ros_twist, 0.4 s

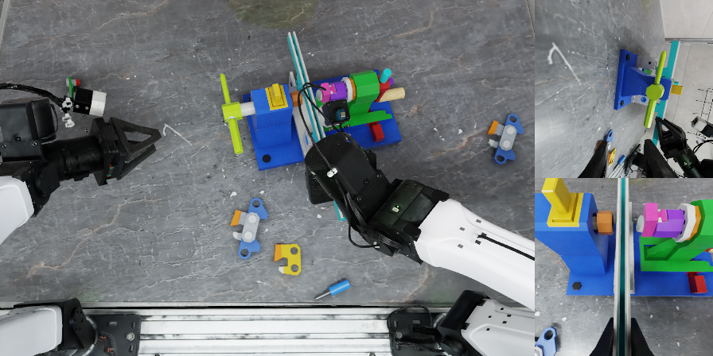R 276 -99 115, 68 16 -71, 22 -98 -2, 13. L 300 188 117, 41 -78 -47, 22 -42 88, 33. Camera 3 6 815, 32 -1 -95, -1 -100 1

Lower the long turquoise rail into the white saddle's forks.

right_twist: {linear: {x: 0.002, y: 0.000, z: -0.010}, angular: {x: 0.00, y: 0.00, z: 0.00}}
right_gripper: {position: 0.000}
left_twist: {linear: {x: 0.000, y: 0.000, z: 0.000}, angular: {x: 0.00, y: 0.00, z: 0.00}}
left_gripper: {position: 0.034}
